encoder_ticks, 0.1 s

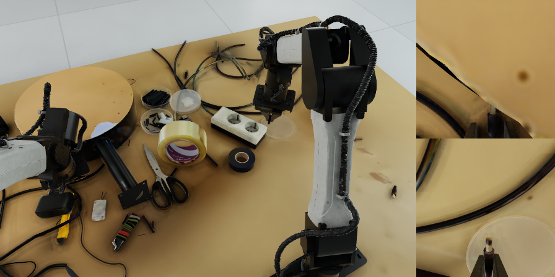R joints -22 122 87 -48 3 22, 394 -475 27, 11 -10 -99, -69 -72 0, 8. L joints -32 132 95 -27 -17 -29, 475 69 14, 51 2 -86, 1 -100 -1, 26. Camera -115 3 691, 58 -32 -75, -48 -88 1
1801,3434,3041,1505,2082,2298,8,1681,3551,3127,1743,1858,1719,26

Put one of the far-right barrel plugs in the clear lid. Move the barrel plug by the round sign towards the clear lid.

1800,3433,3021,1506,2078,2292,5,1681,3560,3143,1738,1862,1722,26
